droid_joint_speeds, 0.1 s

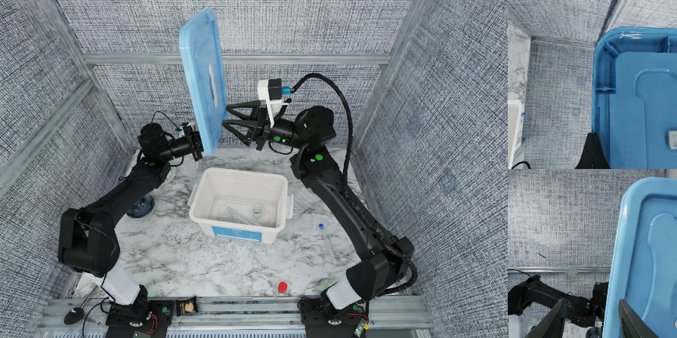R joints 26 88 95 22 -54 23, 293 -3 555, 10 96 28, 99 -11 2, 49. L joints -12 98 78 23 52 -99, 440 68 365, 42 -91 4, 9 8 99, 1. Camera -131 -53 877, 64 -1 -77, -1 -100 0

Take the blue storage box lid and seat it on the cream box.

[-0.02, 0.02, 0.04, 0.00, -0.06, 0.02, 0.48, 0.00, 0.00, -0.01, 0.01, 0.01, 0.00, 1.00]
